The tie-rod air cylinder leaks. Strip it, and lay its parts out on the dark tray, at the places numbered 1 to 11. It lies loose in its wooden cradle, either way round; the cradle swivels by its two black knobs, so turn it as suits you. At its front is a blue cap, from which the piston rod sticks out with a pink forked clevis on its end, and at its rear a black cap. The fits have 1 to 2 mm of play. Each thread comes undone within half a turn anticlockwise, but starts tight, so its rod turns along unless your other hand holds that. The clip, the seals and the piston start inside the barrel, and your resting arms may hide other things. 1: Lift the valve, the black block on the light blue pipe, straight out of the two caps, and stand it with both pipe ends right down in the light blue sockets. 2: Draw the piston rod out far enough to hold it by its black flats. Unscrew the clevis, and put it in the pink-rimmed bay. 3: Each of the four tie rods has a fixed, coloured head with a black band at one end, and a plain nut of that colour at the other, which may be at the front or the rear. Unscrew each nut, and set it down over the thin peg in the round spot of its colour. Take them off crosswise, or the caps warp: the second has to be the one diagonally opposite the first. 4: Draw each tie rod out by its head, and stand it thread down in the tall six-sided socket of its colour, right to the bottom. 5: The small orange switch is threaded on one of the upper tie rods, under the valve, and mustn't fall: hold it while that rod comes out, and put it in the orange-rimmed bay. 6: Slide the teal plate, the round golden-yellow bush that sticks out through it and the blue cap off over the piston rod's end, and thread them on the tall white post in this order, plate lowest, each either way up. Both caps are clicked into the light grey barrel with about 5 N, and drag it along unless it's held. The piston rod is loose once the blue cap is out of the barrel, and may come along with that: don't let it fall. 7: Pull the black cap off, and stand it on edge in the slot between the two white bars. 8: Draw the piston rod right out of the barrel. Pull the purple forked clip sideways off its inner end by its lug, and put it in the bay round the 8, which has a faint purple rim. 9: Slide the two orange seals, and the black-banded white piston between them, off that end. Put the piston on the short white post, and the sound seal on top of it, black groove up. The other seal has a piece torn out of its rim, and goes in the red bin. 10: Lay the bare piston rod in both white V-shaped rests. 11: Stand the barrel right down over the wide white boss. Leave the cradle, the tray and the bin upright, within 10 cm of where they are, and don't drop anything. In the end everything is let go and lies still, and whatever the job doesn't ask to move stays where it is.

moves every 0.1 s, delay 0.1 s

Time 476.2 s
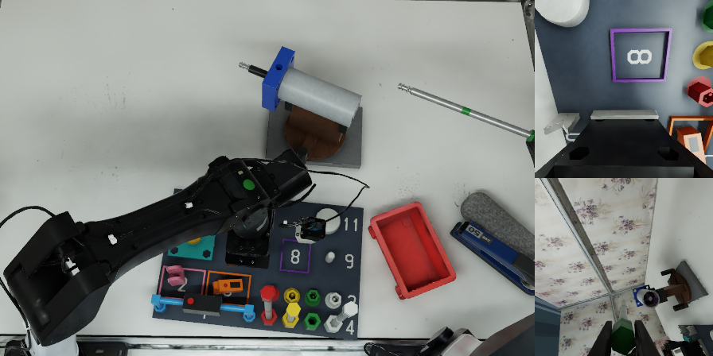C570 R602685338451518585490596474018 L499732312510600501488502401079

L502496499499500492490
L501496500499500492490
L501496499499500492490
L501496499499500492490
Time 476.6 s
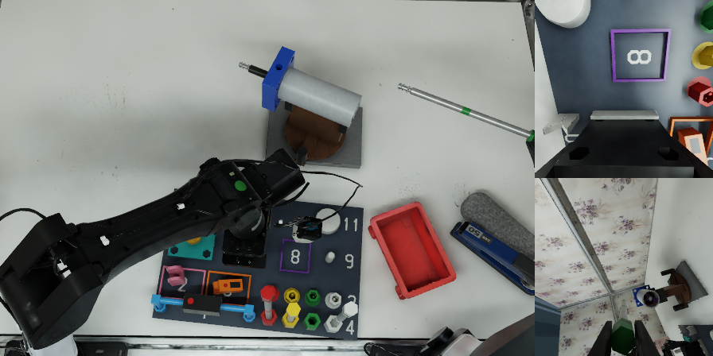C570 R602685338451518585490596474018 L499732312514599501488502401079

L501496499499500492490
L501496499499500492490
L501496499499500492490
L501497499499500492490
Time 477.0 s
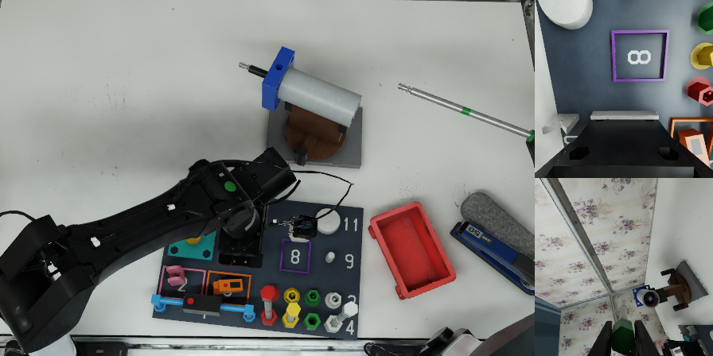C570 R602685338451518585490596474018 L498733312519598500489502401079

L500497499499500492490
L500498499499500492490
L500498499499500492490
L500499499499500493490
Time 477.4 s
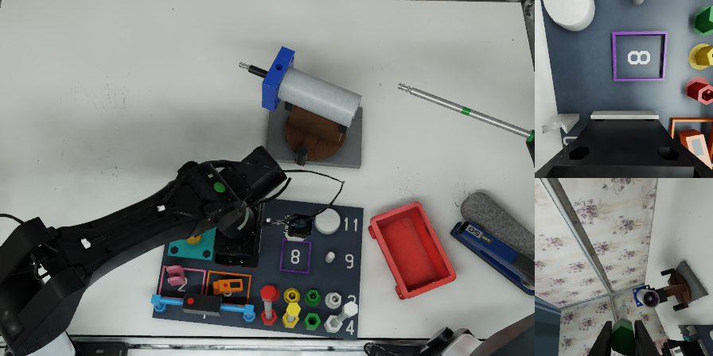C570 R602685338451518585490596474018 L498733312525597500489503401079

L499499499499500493490
L499500499499500493490
L499500499499500493490
L499500499499500494490
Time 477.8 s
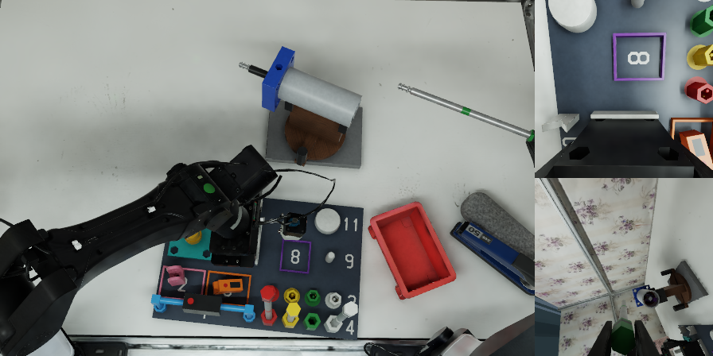C570 R602685338451518585490596474018 L497733312530595499489503401079

L500500499499500496490
hold
hold
hold
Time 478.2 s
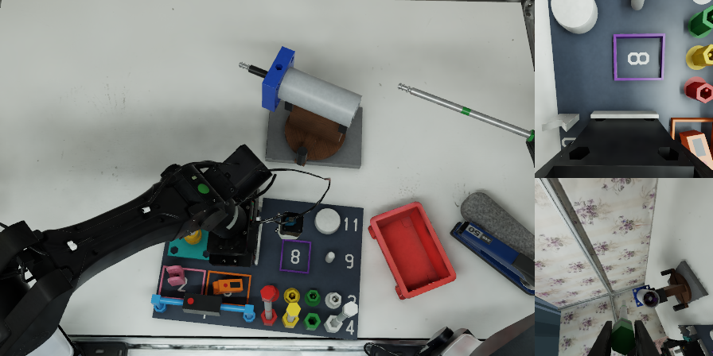C570 R602685338451518585490596474018 L497733312532595499489502401079

hold
hold
hold
hold
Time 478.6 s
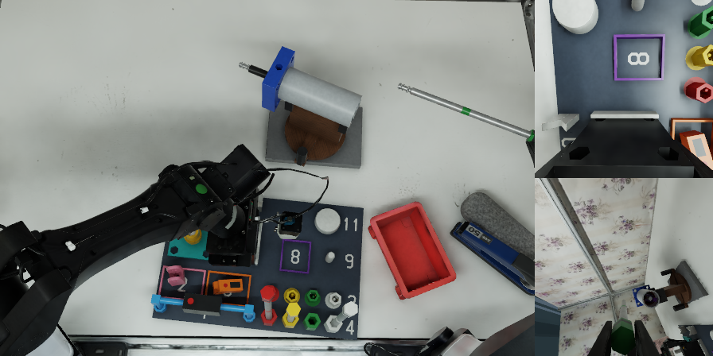C570 R602685338451518585490596474018 L497733312533594499489502401079

hold
L501500499500500500514
L501500499500500500512
L501500499500500500511
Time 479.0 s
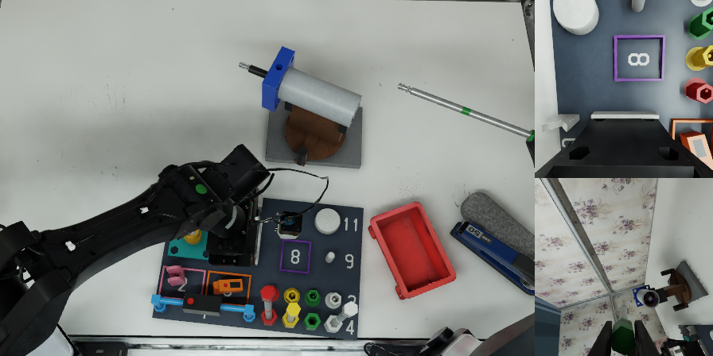C570 R602685338451518585490596474018 L497733312534594498489502401084

hold
L500498501
L500498501
L496487501
L493476501
L489466501
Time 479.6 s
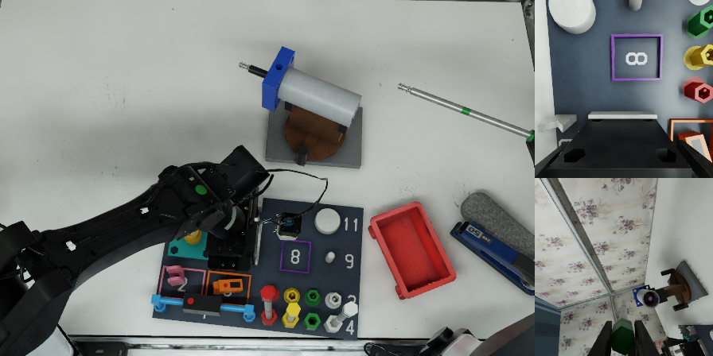C570 R602685338451518585490596474018 L496733312533594497489501401090

L489456503
L490456503
L492460500
L494470498496498497500
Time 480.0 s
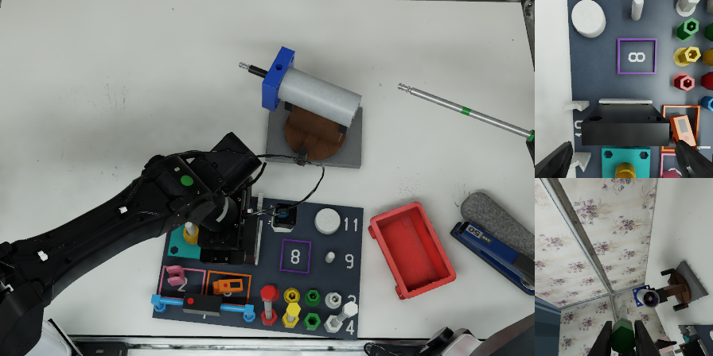C570 R602685338451518585490596474018 L495722313534594499490503401090

L495477498493495495500
L495480502489490491500
L499479505487487487500
L502478510485484484500
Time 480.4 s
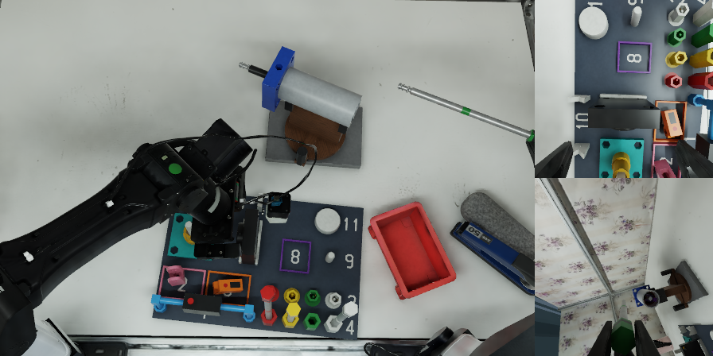C570 R602685338451518585490596474018 L493718313537593495494497400090

L505478513485483483500
L507479517485483482500
L509481520485483481500
R491501496501497497490 L510485524484483481500
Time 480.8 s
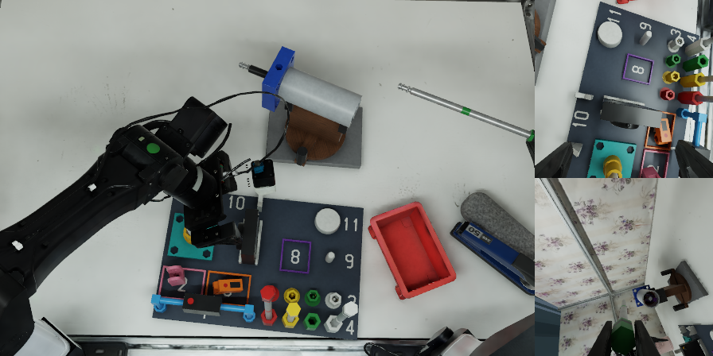C570 R602685338451518585490596474018 L492714317551585488512480403090

R482502492501494493490 L510489527484483481500
R467501489501489489490 L509492529484484482500
R457499488501486485490 L509491529485485482500
R464498489501489486490 L508491523488489486500
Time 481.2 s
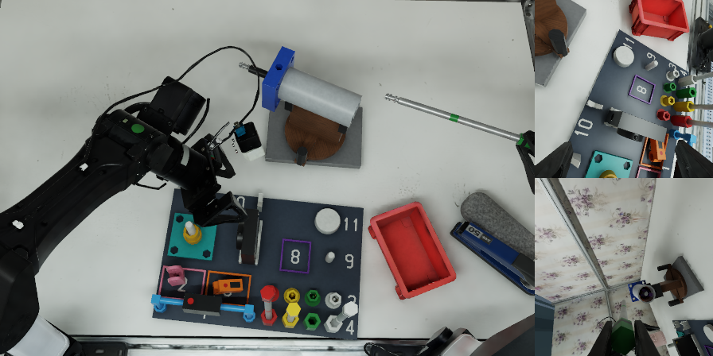C570 R597685337447520582496596474018 L493713325566574486524462411090

R464498490501489486490 L508491523489489486500
R463498492501489485490 L507490524489489486500
R465498495501490486490 L506490524491490487500
R464495496502489486490 L504492527490489487500
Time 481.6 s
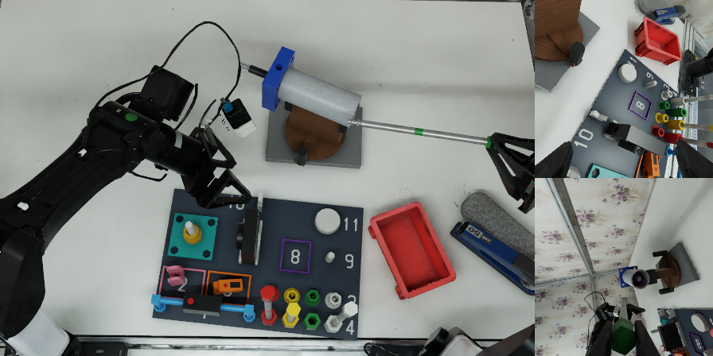C570 R584683335439526575513596477018 L494712331575564487530448420090

R464493498502489485490 L504492528489488486500
R468494499502490486490 L504492526490489487500
R467492500503490485490 L503493527490489487500
R467491500503490485490 L503494527489488486500
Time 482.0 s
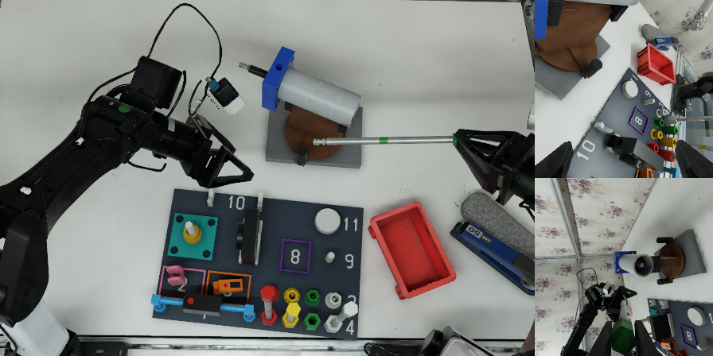C570 R571680335432532566528594482018 L494711339583555490533437430090

R472492501503491486490 L502496524489490488500
R471491501504490485490 L501497525488489487500
R470491501504489484490 L500496527487488486500
R475493501503491487490 L500497523489490488500
